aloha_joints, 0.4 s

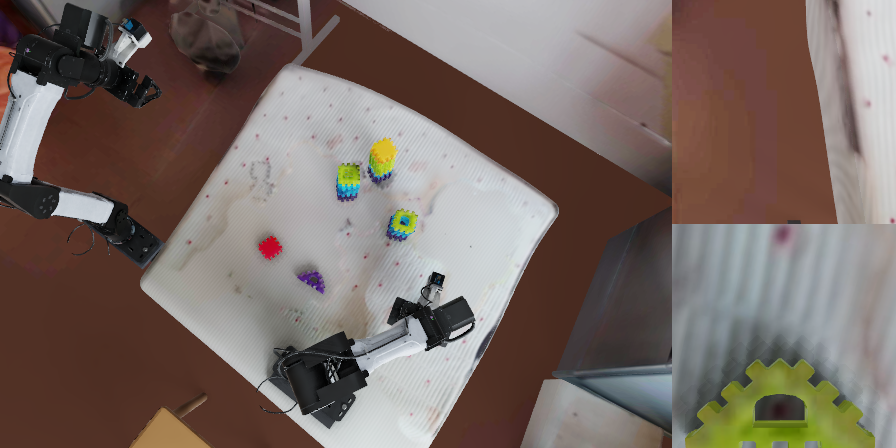R joints -29 88 49 -40 -11 -43, 266 -422 48, 26 7 -96, 26 -97 0, 93. L joints 12 76 97 -83 6 11, 274 352 315, 48 0 -88, 0 -100 0, 94. Camera 30 -353 1234, 25 18 -95, 60 -80 0
[0.216, 1.322, 1.689, -1.446, 0.111, 0.190, 1.00, -0.509, 1.529, 0.856, -0.700, -0.185, -0.757, 0.99]

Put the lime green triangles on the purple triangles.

[0.216, 1.322, 1.689, -1.446, 0.111, 0.190, 1.00, -0.501, 1.588, 0.816, -0.601, -0.186, -0.748, 1.00]
